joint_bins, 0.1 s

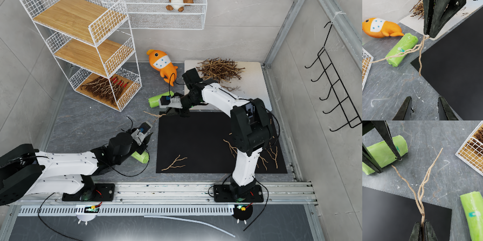R joints 28 106 78 -40 -42 -70, 312 -10 131, -7 72 -69, 96 22 14, 4. L joints -55 68 12 30 -21 8, 232 77 109, 78 -49 -39, -61 -75 -27, 32. Camera -173 -47 891, 51 -2 -86, 0 -100 3

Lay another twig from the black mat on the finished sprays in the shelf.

128 128 128 128 128 128 0 129 135 131 132 129 129 95
